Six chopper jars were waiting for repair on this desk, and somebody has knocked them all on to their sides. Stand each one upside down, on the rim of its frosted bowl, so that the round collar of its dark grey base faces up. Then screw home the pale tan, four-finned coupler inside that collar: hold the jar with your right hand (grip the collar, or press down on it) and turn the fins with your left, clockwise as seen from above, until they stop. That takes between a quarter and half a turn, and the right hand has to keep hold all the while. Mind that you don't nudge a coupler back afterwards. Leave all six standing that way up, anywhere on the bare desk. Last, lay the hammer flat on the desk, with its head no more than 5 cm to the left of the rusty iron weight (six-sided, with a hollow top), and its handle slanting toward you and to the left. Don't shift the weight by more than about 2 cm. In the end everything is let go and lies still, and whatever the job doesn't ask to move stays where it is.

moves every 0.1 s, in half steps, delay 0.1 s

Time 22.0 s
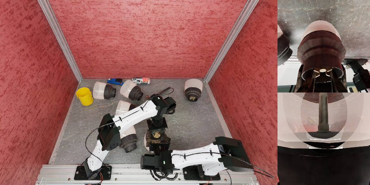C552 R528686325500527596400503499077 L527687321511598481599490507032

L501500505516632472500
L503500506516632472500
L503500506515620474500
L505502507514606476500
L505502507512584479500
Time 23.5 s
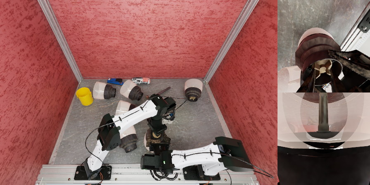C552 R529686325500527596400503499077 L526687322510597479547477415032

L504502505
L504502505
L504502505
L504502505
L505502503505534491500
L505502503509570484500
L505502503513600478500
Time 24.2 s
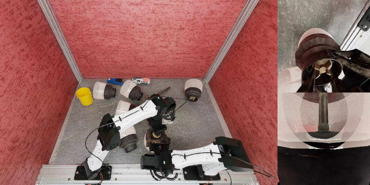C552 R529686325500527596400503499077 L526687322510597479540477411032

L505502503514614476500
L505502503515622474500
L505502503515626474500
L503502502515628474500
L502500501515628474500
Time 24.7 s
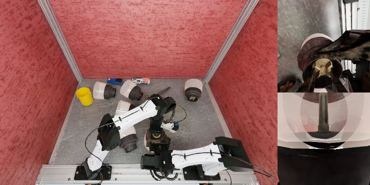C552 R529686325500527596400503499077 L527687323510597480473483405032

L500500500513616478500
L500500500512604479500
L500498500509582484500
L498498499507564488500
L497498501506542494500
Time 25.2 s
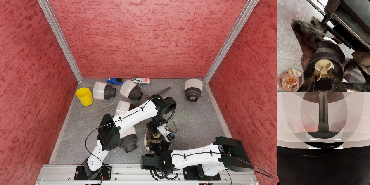C552 R529686325500527596400503499077 L529688323510597479421495439032

L499498502505530496500
L498498503505530496500
L498498503505528496500
L498498503505528496500
L498498503505528496500
L498498503505528496500
L497498501505528496500
L499498502505526496500
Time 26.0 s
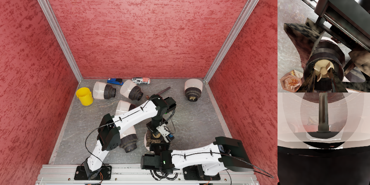C552 R529686325500527596400503499077 L529688323511597479419496442032

L499498502505526496500
L498498503504524498500
L497498501504522498500
R497500498 L496498500504520498500
R495500497 L494498499503518499500
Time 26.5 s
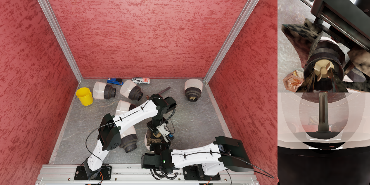C552 R529686325501527596400504500077 L530688323511597479417498444033

R495500497 L494500499503518499500
R495500497 L494494499504516498508
R495500497 L494488499505516496508
R495500497 L491464499508510491505
R495500497 L493440500507484488500
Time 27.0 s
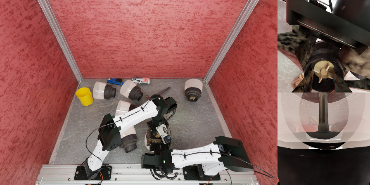C552 R529686325501527596400504500077 L530687323510597480408502461041

R495500497 L495418501508470482500
R497500498 L494398503511464477500
L496398502508456479500
L499412502500450484500
L500438504495440488500
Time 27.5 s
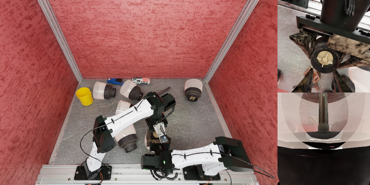C552 R529686325500526596400505499077 L529677324518598489406514470041

L493458505492430491500
L486462508492418491500
L483454513495410488500
R514490508498504503490 L484452523498404483490
R529478514498508503490 L485456530499402481490
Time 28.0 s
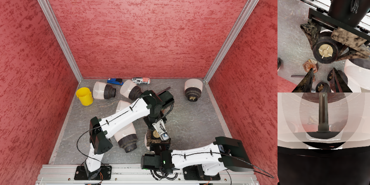C552 R529686325500526596400505499077 L526672327520598498412517456039

R557476526498514503490 L488466532498406480495
R578476536501522505490 L494472534496412479500
R586476543506526506490 L497478529493420480500
R589476542508528507490 L499478525491428479500
R589474538509528508490 L500476521491432479500
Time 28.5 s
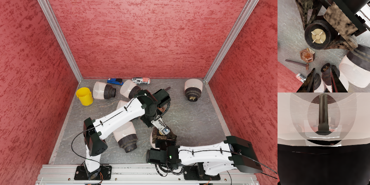C552 R539686329508532594400506506077 L523671333520597509426522436032

R594470537509530508490 L499474518493434477500
R572470528512524507490 L501474510493440477500
R574470524514526508490 L499472509493440477500
R576468524516528509490 L499470509493442477500
R596466526517532507490 L497470512491440476500
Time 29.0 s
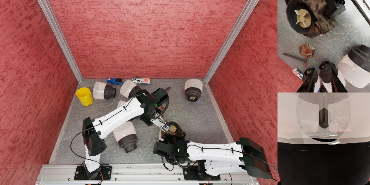C552 R554686333521535591402507520077 L521672336520597514434523429032

R577466522517526507490 L499472509491444476500
R576466517518528506490 L500474507491444476500
R577466515519530507490 L501472505491446476500
R593468515519536507490 L500472507491444476500
R579468511519530507490 L501470505491446476500
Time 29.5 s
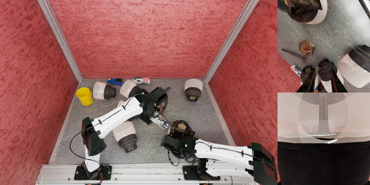C552 R569685335535537586407508535077 L520672339519597516439524425032

R579468507520530505490 L503470502486432473500
R580468505521532503490 L505472499483416469500
R596468503521538503490 L506470497478402466500
R575468502521532500490 L506472497481412468500
R574468497521532500490 L506470497480406467500
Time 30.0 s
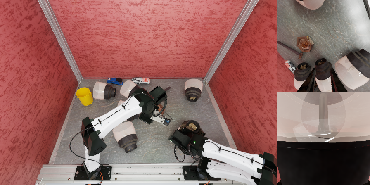C552 R586686335550537578415508551077 L519672340519597517454524415032

R577468494522534499490 L506470497478400466500
R589468490522540499490 L506472497476396465500
R595470484521544496490 L507470495473386463500
R593470480520544493490 L507472495472378461500
R576472484520538493490 L507470495475388464500
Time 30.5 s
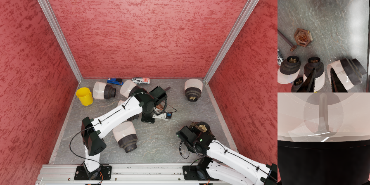C552 R600686332566537566427508568077 L518672340519597517487520403032

R571472481521536491490 L507472495474382462500
R568474482519538490490 L507472495470374460500
R568474482519540490490 L507470495469364459500
R564476482519538490490 L507470495467360458500
R552474486519532490490 L507470495465354457500
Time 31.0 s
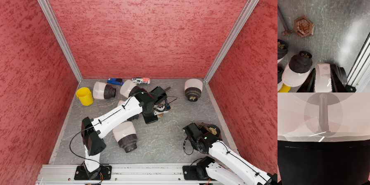C552 R613686327580535549445509583077 L518672339519597517534510406032

R545474489519528490490 L507470495465350457500
R539476493519526490490 L507470495463346456500
R536478493518524489490 L507470495464342454500
R531480495518522489490 L507470495463338453500
R529482494518520489490 L507470495461334452500
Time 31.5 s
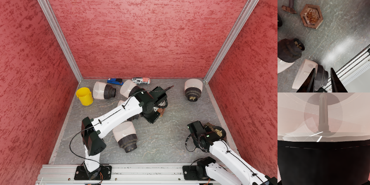C552 R620686324586534538457508590077 L517672339519596518576497435032

R523482497516516488490 L507470495467358458500
R521486496515516490490 L507470495465356457500
R521490496513514489490 L507470495465352457500
R519490495513514489490 L507470495470374460500
R516496496512512491490 L506470497470370460500
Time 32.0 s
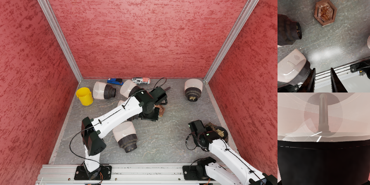C552 R622686324589532533463507593077 L517672338519596518597484483032

R515500497511510493490 L506470497469364459500
R514500496511510493490 L506470497475386464500
R512500495510508494490 L506470497480410467500
R509498496507506495490 L506470497485430470500
R509498496507506495490 L506470497487442474500
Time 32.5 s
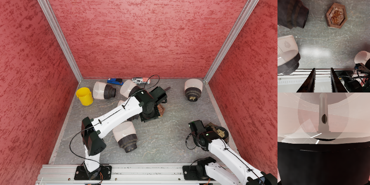C552 R623687324590530532465506594077 L518672337519596518594476524032

R509498496507506495490 L506470497489450475500
R509498496507506495490 L506472497491452476500
R509498496506506497490 L506472497491454476500
R509498496506506497490 L505474496491456479500
R509496496505506496490 L504484498490460485500
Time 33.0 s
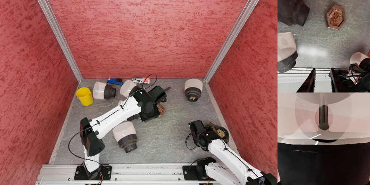C552 R623687324590529532465505594077 L518670337523595519591472531032

R509496496505506496490 L503496499490464489500
R509496496505506496490 L503504499490468494500
R506498497505504496490 L502506501491472495500
R505498496504504498490 L502506501493476496500
R504496498 L502506501493480496500
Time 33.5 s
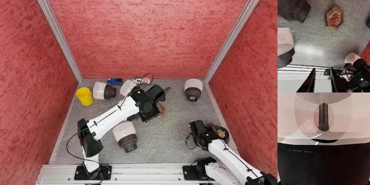C552 R624687324591529531466504594077 L519668337526595519586468539032

R504496498 L500506500494484499500
R504498498 L500506500496488500500
R504496498 L500504500497492501500
R504496498 L500504500
R504496498 L500504500
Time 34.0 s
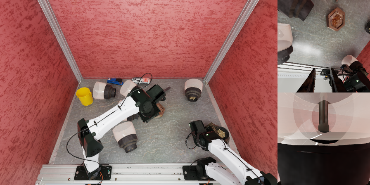C552 R624687324591529531467504594077 L519668337526594520582467547032

R501496498 L500504500
L499504502
L499504502
hold
hold
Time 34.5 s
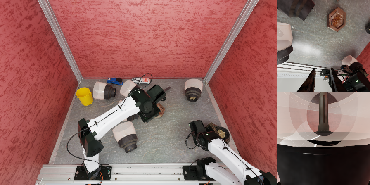C552 R624687323591528530468504595077 L519669337526595519582468548032

hold
hold
hold
hold
hold
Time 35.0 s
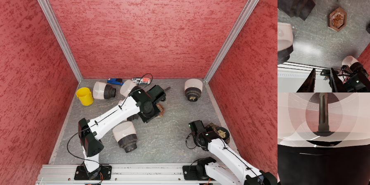C552 R624687323591528529468504595077 L519669337525595519582469548032

hold
R499496502501498498520
R499494502501498498520
R501486503503500499516
R499476509509500501500
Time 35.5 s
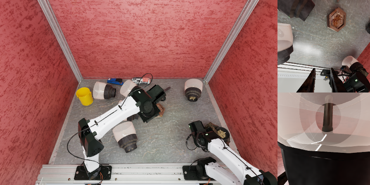C552 R624688322592529528468509594094 L519669337525595519582468547032

R492468509513488501500
R482460511516476500500
R477446507525468501500
R471444506525466501500
R480458507517478498500
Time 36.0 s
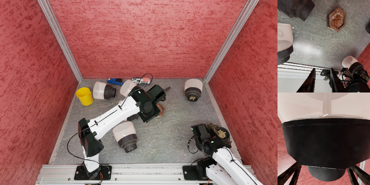C552 R622683321587528541457502590095 L519669337525595519582468547032

R489472507510490499500
R498480508506498497500
R498478508512500500500
R498478511513502501500
R498478511515502502500
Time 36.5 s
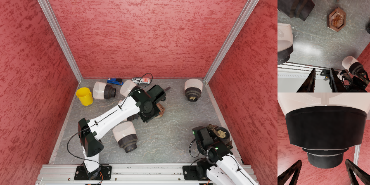C552 R621681320584527547450504587095 L519669337525595519582468547032

R498478511515502502500
R498478511515502502500
R499480506512502500500
R500486504507502500500
R502492501
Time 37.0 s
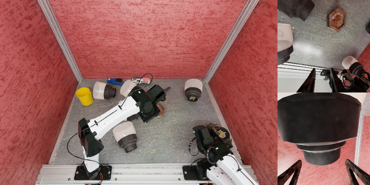C552 R620679322584525548451498587095 L519669337525595519582468547032

hold
hold
hold
hold
R502482504507508508500
R504464509513516517500
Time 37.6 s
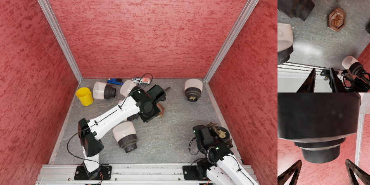C552 R620678322584525548451497587095 L519669337525595519582468547032

R502454520522524526500
R502462524527528534500
R500480532529528538500
R497492537531528539500
R494502543532528540500
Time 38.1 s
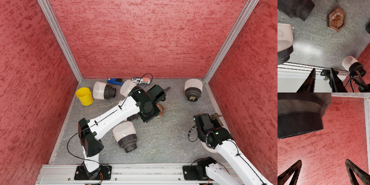C552 R621667328587529539466480592095 L519669337525595519582468547032

R493510547534530541500
R491518551536532542500
R491522551539532541500
R488530553539532541500
R488536553537534540500
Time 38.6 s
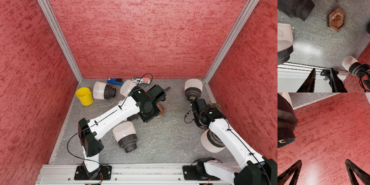C552 R619666341587539530488458590095 L519669337525595519582468547032

R487538555537534540500
R485542554537534540500
R482542550539536541500
R481544549539536541500
R476544549537536540500
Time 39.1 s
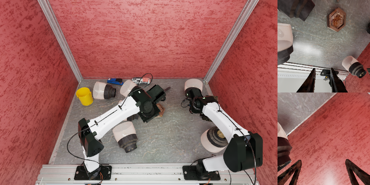C552 R617670355584549524514439578095 L519669337525595519582468547032

R476546546535538539500
R473546547535538539500
R472548544533540538500
R469548542534540536500
R467548541534542536500
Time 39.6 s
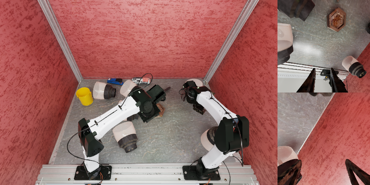C552 R612676368578560521540428557095 L519669337525595519582468547032

R464550542533542535500
R460548541532542537500
R457550542532542537500
R456548539532542537500
R456548537531542534500
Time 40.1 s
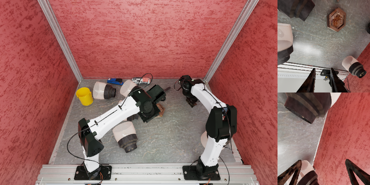C552 R606681380571568519562427530095 L519669337525595519582468547032

R455546534529540533500
R457544530528538532500
R458542529526536531500
R463538524522534529500
R465538524519532527500
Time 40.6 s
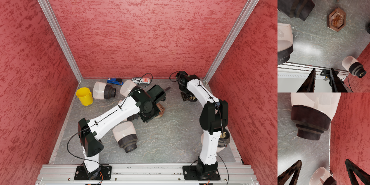C552 R600686390564574521576435501095 L519669337525595519582468547032

R473534510510524522500
R475536506509522521500
R479534504508520518500
R481532505506516517500
R484534504505514515500
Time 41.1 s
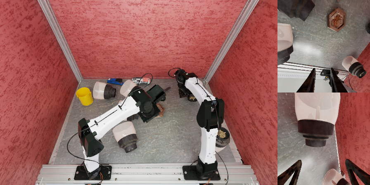C552 R597688395559578522581442486095 L519669337525595519582468547032

R484534504504514514500
R486534508505514515500
R489536510504512514500
R493538505502512513500
R493534505502510513500
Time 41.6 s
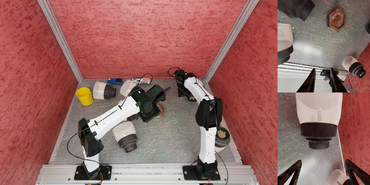C552 R596690397558579522582446480095 L519669337525595519582468547032

R494530503503508511500
R495526501501506510500
R494524499499506509500
R496524495498506508500
R496524495498506508500
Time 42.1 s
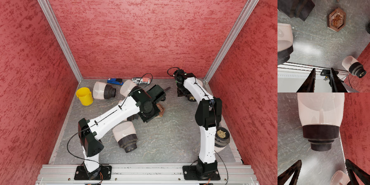C552 R595691398557579523582447478095 L519669337525595519582468547032

R496524495498506508500
R497524494498506508500
R499520495497504505500
R499512495
R500508496
